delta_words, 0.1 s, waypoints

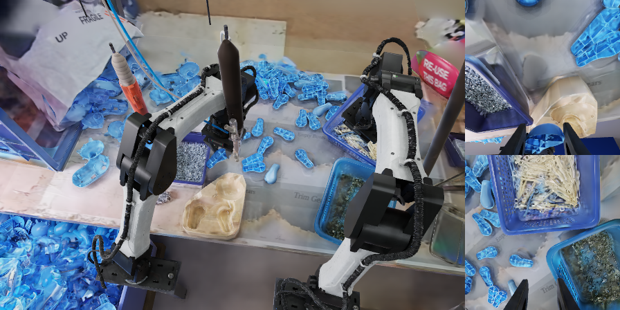R 318 657 435, 15 96 25, 66 9 -74, 29. L -39 734 422, -8 99 -15, 90 1 -43, 38. Camera 851, -1 87 49, 100 2 0

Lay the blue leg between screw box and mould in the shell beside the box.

R right 10 down 21 away 39 cw 13 tipleft 2 close 1 L left 11 up 28 away 11 tipaway 5 ccw 5 tipright 2 close 13
